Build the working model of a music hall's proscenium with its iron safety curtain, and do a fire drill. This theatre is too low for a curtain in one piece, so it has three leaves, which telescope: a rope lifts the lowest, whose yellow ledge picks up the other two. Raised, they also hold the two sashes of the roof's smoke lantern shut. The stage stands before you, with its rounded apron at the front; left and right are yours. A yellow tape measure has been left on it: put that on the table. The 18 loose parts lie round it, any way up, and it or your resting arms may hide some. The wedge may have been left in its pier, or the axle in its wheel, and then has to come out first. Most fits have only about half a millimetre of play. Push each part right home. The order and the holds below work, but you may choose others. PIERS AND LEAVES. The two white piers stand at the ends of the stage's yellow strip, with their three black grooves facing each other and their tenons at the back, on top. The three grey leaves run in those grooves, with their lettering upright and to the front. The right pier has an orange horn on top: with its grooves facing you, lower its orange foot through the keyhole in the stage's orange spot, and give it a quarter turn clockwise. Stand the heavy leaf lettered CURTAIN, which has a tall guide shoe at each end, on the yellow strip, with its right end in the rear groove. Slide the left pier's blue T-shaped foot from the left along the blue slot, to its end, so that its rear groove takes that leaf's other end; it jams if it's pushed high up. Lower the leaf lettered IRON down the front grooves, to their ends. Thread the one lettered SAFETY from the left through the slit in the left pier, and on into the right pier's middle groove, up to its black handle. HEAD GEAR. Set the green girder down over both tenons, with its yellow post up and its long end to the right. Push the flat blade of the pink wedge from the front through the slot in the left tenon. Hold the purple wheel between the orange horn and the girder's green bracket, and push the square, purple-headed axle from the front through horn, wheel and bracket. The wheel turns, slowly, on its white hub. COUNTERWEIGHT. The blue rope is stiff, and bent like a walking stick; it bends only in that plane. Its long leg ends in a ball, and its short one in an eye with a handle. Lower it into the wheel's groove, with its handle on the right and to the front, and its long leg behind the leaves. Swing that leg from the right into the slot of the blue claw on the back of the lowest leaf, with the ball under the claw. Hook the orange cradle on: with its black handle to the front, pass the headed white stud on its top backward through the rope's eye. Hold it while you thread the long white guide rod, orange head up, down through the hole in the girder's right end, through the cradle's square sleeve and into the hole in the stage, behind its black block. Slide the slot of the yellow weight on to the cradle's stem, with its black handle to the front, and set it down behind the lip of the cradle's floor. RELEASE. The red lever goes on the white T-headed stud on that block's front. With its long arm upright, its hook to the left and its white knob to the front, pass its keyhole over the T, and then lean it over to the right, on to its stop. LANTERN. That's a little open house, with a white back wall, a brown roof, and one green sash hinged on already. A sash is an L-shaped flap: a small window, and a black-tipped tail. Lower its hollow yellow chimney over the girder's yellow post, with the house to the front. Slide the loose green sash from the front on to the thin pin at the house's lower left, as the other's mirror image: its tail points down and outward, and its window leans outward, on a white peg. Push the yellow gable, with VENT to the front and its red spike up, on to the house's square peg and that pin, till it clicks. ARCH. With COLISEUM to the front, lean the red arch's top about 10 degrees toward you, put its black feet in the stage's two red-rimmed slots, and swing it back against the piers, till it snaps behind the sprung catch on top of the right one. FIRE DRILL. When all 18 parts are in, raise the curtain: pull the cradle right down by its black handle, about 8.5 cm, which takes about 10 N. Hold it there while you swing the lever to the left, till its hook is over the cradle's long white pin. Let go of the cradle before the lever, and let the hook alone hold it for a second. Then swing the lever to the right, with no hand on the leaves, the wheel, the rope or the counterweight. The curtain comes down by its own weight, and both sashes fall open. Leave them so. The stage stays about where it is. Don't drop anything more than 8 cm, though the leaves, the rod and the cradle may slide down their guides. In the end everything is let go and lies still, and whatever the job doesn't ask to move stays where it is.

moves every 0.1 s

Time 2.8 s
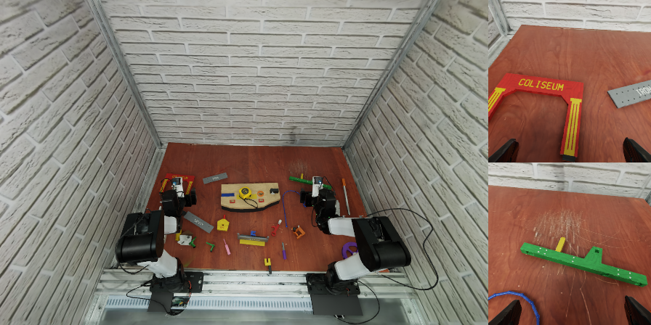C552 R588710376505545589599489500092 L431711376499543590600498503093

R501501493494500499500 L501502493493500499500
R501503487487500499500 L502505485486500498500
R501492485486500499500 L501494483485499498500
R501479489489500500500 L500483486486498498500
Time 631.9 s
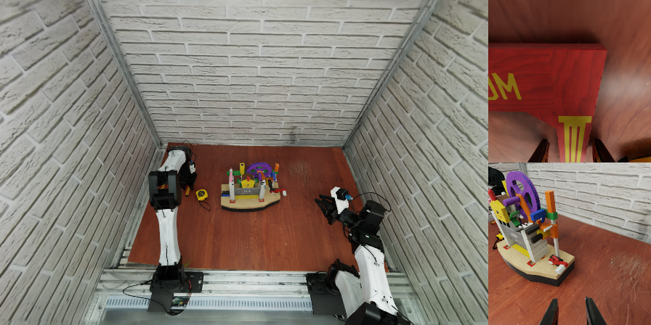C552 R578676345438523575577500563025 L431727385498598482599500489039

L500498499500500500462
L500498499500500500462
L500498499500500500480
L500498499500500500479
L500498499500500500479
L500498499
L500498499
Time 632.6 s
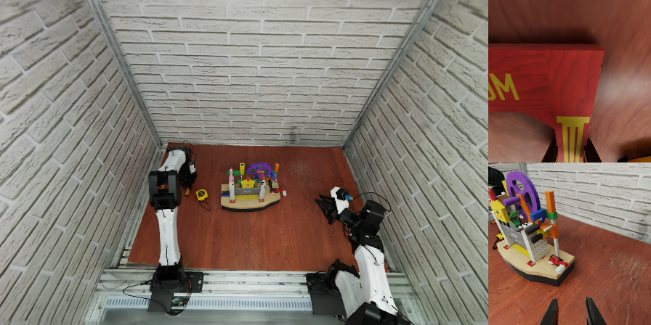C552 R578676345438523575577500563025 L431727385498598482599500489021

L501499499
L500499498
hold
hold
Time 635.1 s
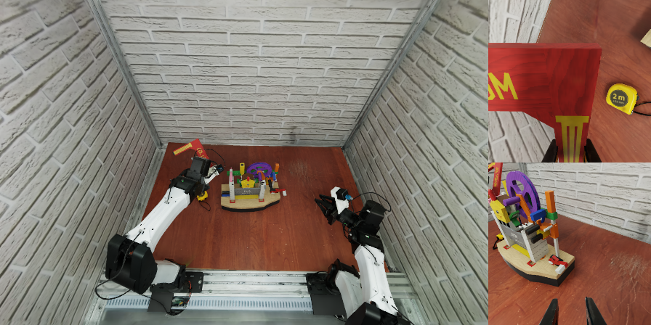C552 R578676345438523575577500563025 L453680372480572567546567441021

L519440498554478493490
L524445490554476487490
L527447484554475483490
L535458477551475474490
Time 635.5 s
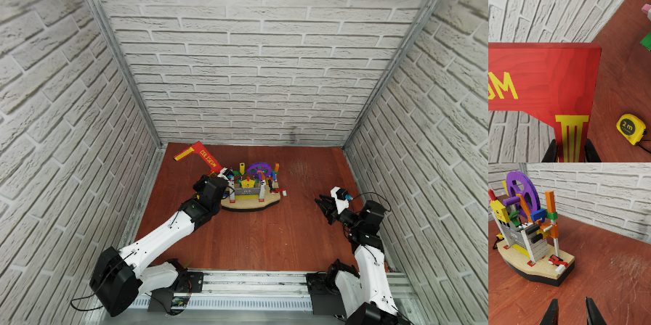C552 R578676345438523575577500563025 L464670366474539589553583479021

L539467472549475467490
L547484473543478460490
L553501476537482456490
L559515483530488454490
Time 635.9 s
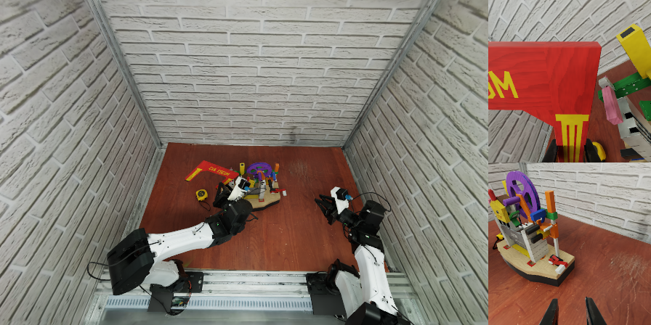C552 R578676345438523575577500563025 L486668356470510595575564517021

L563522489526494452490
L557522495523496453490
L554518500521496453490
L555514507517502454490
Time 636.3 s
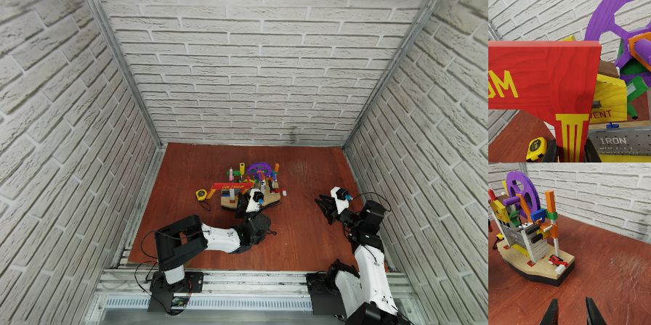C552 R578676345438523575577501563025 L502679353472504596589537525021

L559515512514509457490
L556520516511516466490
L554527519508520475490
L543528518506519484490
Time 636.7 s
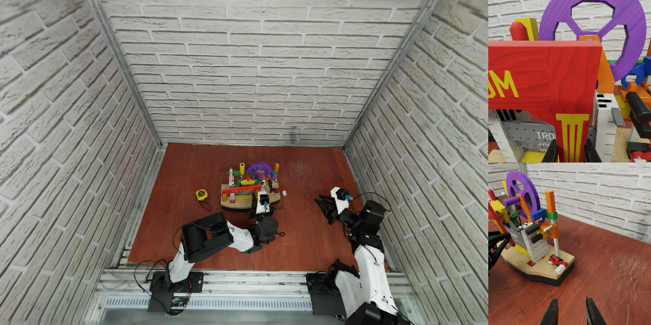C552 R578676345438523575577501563025 L517686357482502598598506518021

L535524515504517488490
L522522513503510492490
L513524511502505495490
L509526508501502497490
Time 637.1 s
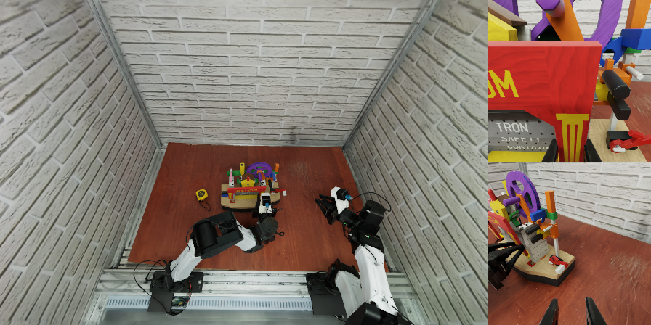C552 R578676345438523575577501563025 L524694360494502600600501506022

L506527505501501499490
L505517504
L505509504502500497490
L505503504502500496490
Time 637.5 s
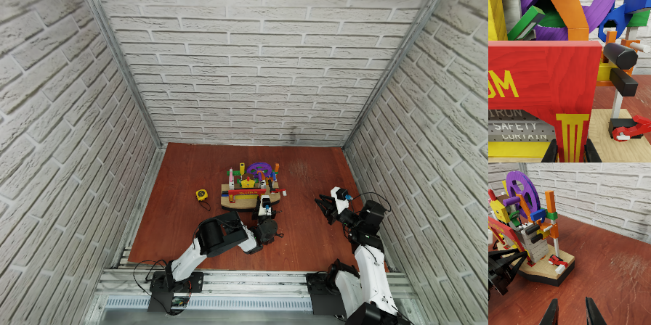C552 R578676345438523575577501563025 L524700360494503600600503506022

L505502504502500496490
L504504503502501497490
L503504503502501497490
L503504503
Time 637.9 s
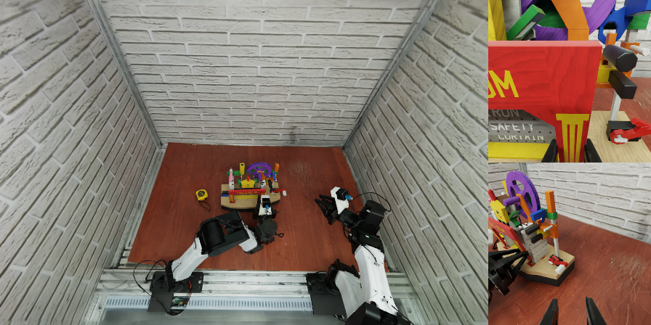C552 R578676345438523575577501563025 L525700361494502600600500506022

L502503502
L502500501
hold
hold
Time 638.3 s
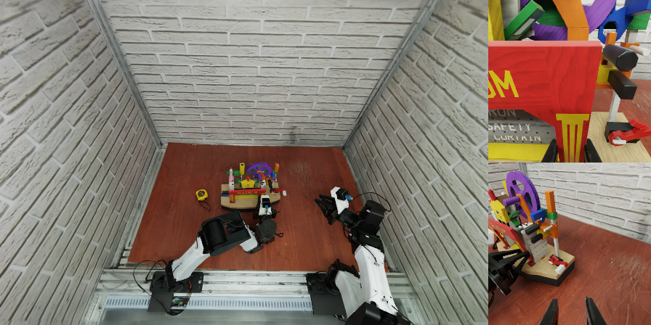C552 R578676345438523575577501563025 L525700361495501600600498505022

hold
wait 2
L501504500
L501506501500501502490
L501506501
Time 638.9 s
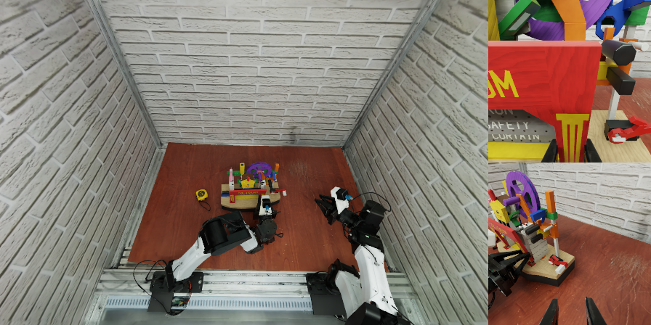C552 R578676345438523575577501563025 L525702361495501600600500505022

L500504501
L500501500
L500501500
L499502500
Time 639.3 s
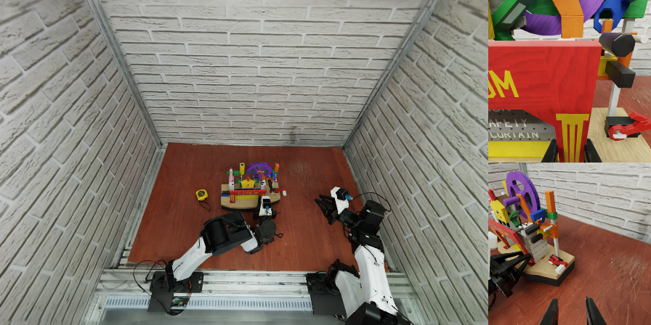C552 R578676345438523575577501563025 L526703361496501600600501504022

L499502500
L500502500
hold
L500502500
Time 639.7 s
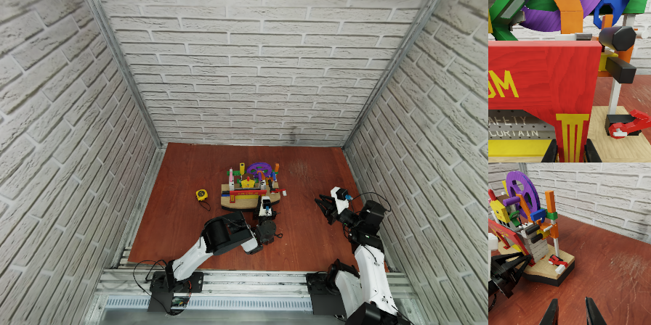C552 R578676345438523575577501563025 L526703361496501600600502504022

L499503500
L500503500
L499504500
L499504500
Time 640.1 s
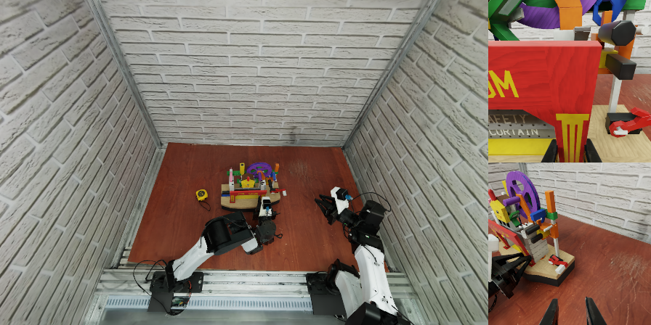C552 R578676345438523575577501563025 L526704361496501600600502504022

L499503500
L500503500
L500503500
L500503500
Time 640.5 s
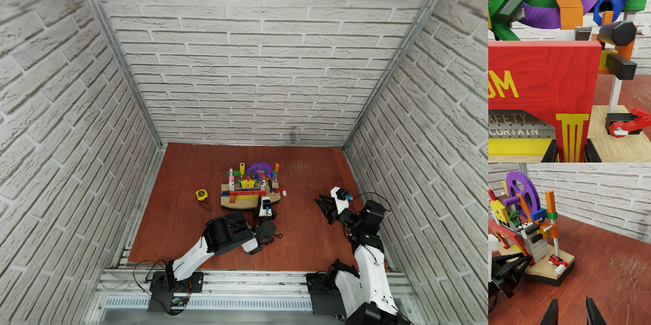C552 R578676345438523575577501563025 L526704361495500600600502505022

L500503500
L500503500
L500502500
L500502500
L500502500
L500502500
L500502500
L500502500
L499503500499500500490
L499503501497500500490
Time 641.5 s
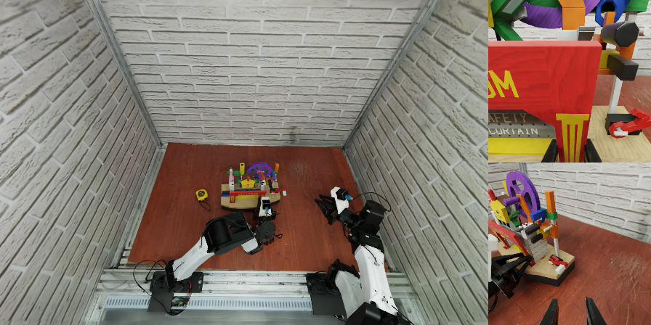C552 R578676345438523575577501563025 L525704361495500600600500505022

L499503501496500500490
L499503502495500500490
L499503502494500500490
L499502502494500500490
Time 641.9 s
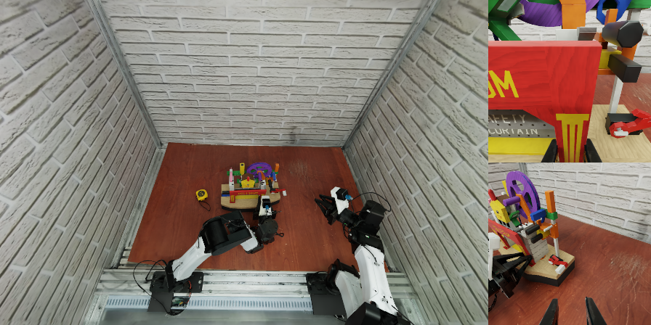C552 R578676345438523575577501563025 L525704362495503600600500505022

L499502502494500500490
L499502502494500500490
L499502502494500500490
L499502502494500500490
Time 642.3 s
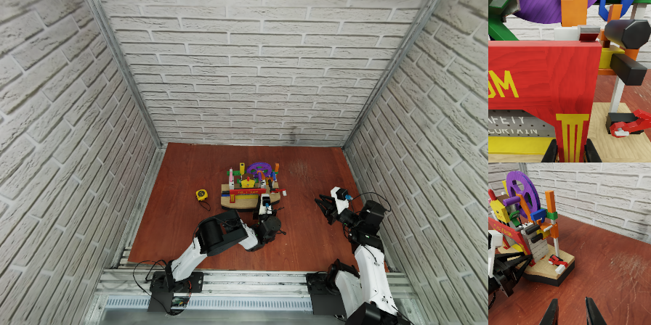C552 R578676345438523575577501563025 L525704362495508600600500505022

L499502502494500500490
L499502502494500500490
L499502502494500500490
L499502502493500500490
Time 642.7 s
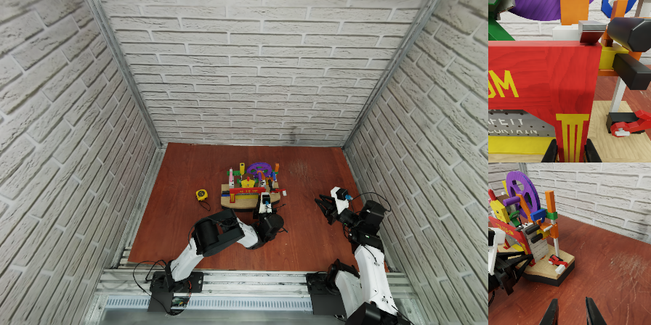C552 R578676345438523575577501563025 L525704363495514599600500505022

L499502502493500500490
L499502502493501500490
L499502502493501500490
L499502502493501500490
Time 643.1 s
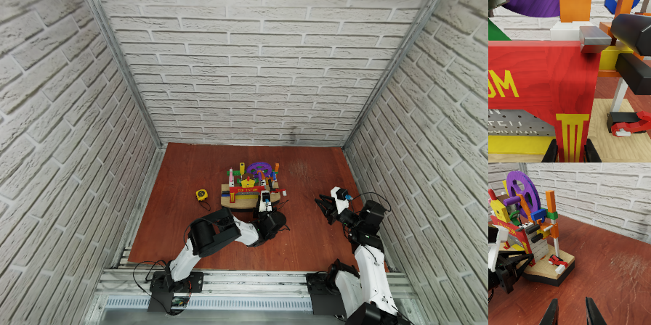C552 R578676345438523575577501563025 L525704363494518598600500506022

L499502502494501500490
L499502502496501500490
L499501501497501500490
L499501501
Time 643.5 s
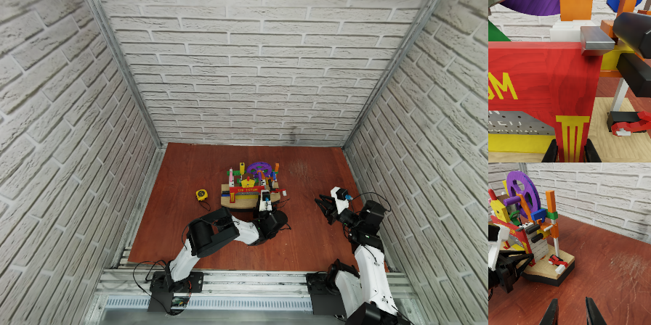C552 R578676345438523575577501563025 L525704363494521598600500506021

L499501502
L499501502
L499501501
L499501501
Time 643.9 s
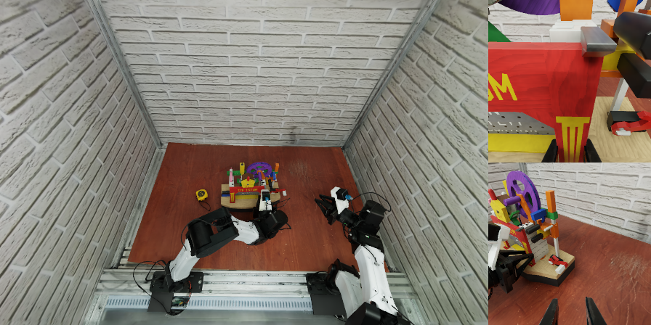C552 R578676345438523575577501563025 L525704363494522597600500506021

L499501501
L499501501
L499501501
L499501501
hold
L499501501500501501514
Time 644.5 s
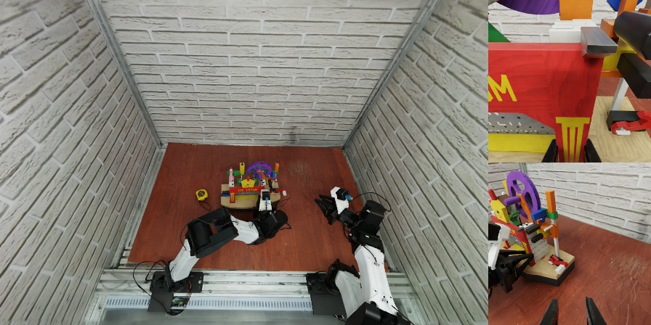C552 R578676345438523575577501563025 L525704363495523597600500505021

L499501501500501501505
L499501501
L499496498
L501493495503498500500
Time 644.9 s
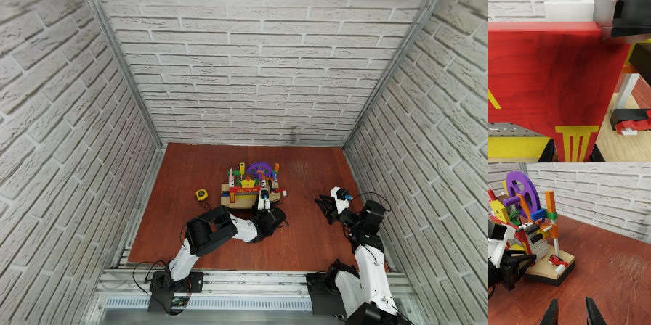C552 R578676345438523575577501563025 L525706365497526596600500503026

L500493496503498500500
L499493497503497500500
L499493498503497500500
L499494500503498500500
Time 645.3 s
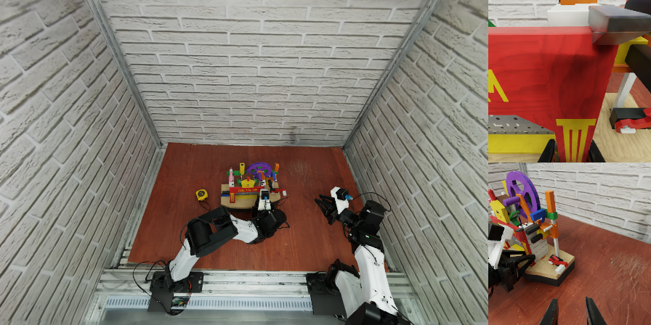C552 R578676345438523575577501563025 L525706364496525597600501504026

L499495501
L499497501
hold
hold
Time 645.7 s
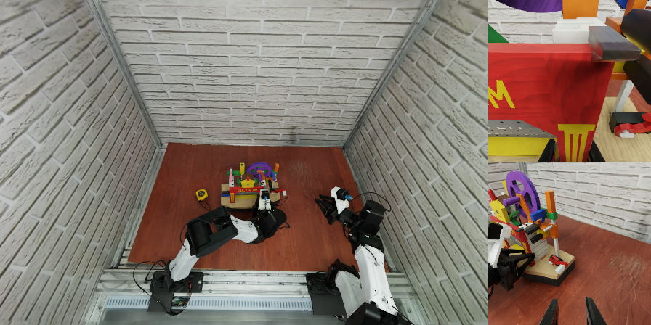C552 R578676345438523575577501563025 L525704364495523597600500505026

hold
hold
L497500488499498500500
L495499476499496500500
L497493469501496495500
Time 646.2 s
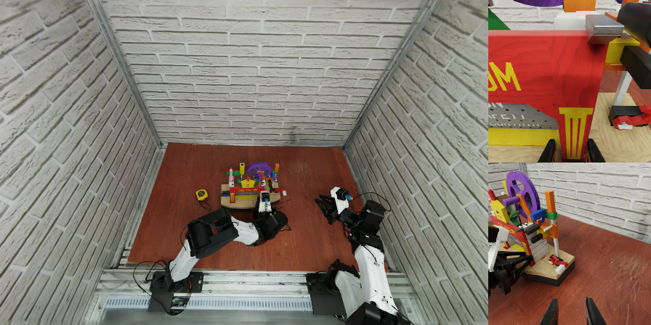C552 R578676345438523575577501563025 L525705361494523597600501506026

L498484469502497490500
L493471479505497478474
L488462487507497469474
L479458493509497461491
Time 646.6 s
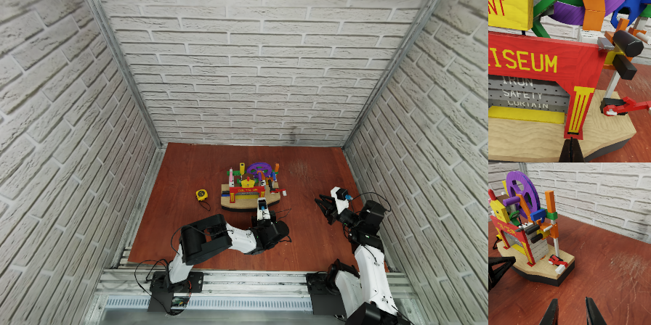C552 R578676345438523575577501563025 L524701353496521598599488506000

L474455498511496456500
L470453500512497453500
L468452503512497451500
L467452503513498452500
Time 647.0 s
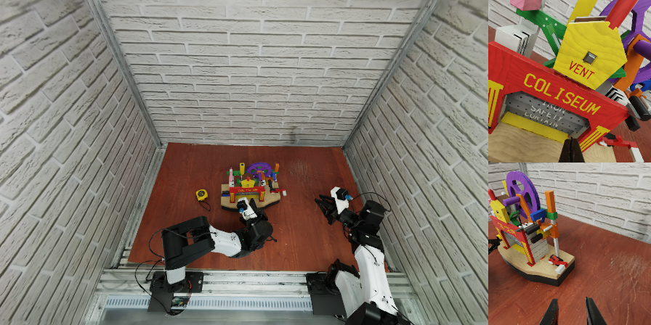C552 R578676345438523575577501563025 L513691351498513599587452508000

L468453503513500453500
L469457502514502456500
L469460502514503459500
L473466502513503466500
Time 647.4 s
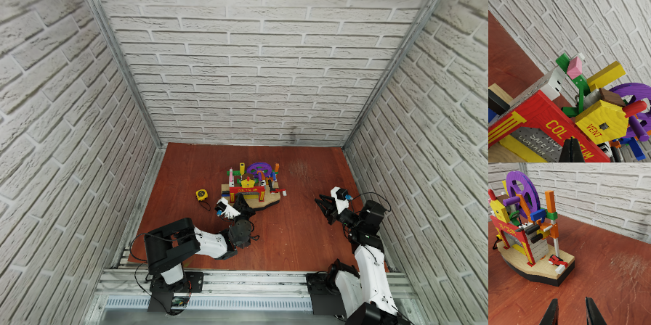C552 R578676345438523575577501563025 L498680352495501600558419503000

L477470502511504472500
L484478502508504480500
L489485502506504487500
L496491501504504492500
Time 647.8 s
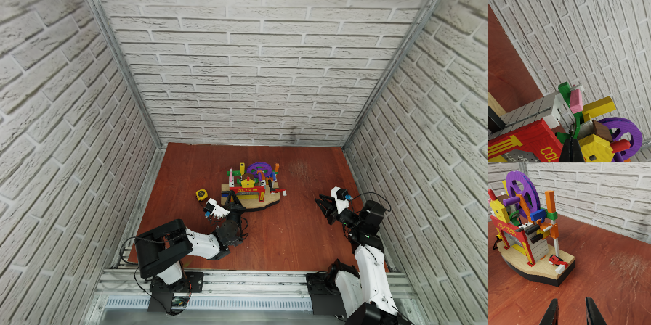C552 R578676345438523575577501563025 L490675352492495600543410499000

L499493501503504495500
L502493501503505496500
L503493502502505497500
L504494502502505497500
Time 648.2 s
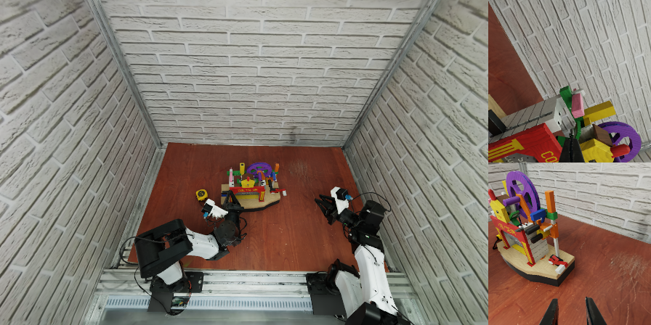C552 R578676345438523575577501563025 L489675352492494599541409498000

L505494501502505497500
L506495501502505498500
L506495501502505498500
L505496501501505499500
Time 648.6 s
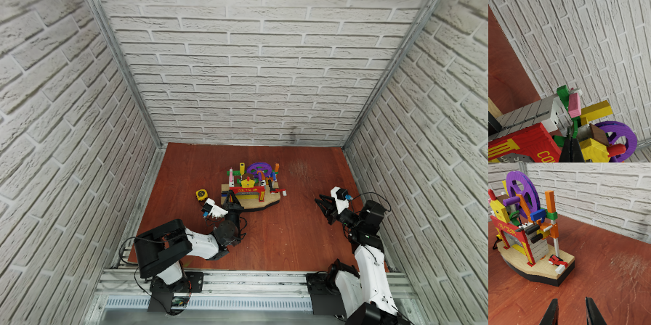C552 R578676345438523575577501563025 L489674353494493600539408496000

L504497501501503499500
L502498500
L502502500
L501502500
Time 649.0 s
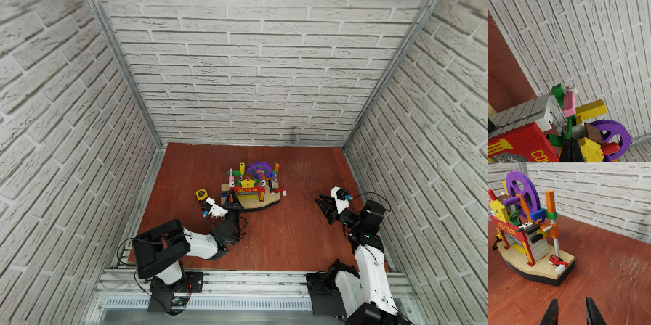C552 R578676345438523575577501563025 L490673353496492600538408494000

L501502500
hold
hold
hold
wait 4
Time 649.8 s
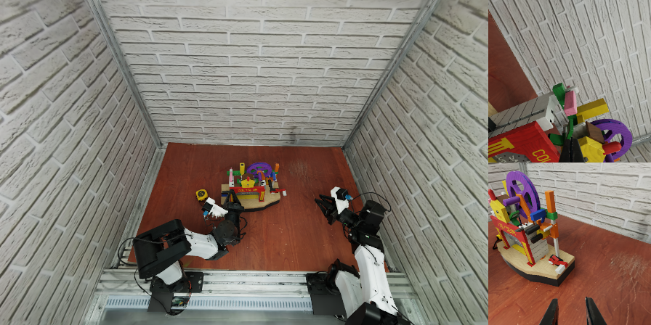C552 R578676345438523575577501563025 L490674353496492600539408494000

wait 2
L499500506
L498499510
L499499513
L501497513
L503497512
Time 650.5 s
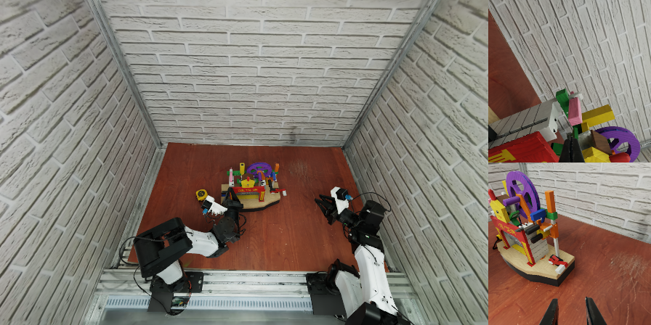C552 R578676345438523575577501563025 L489674356494493600540408496000

L504497511
L504497511
L504497511
L504497508
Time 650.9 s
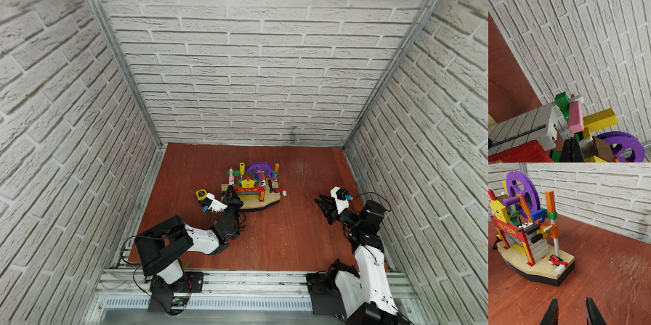C552 R578676345438523575577501563025 L489674358494493600540408496000

L504497505
L504497503
L503497503
L502497503
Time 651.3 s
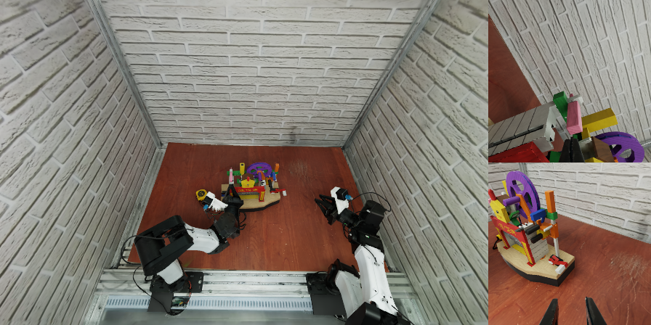C552 R578676345438523575577501563025 L489674359495493600539408495000

L501498502
hold
hold
hold
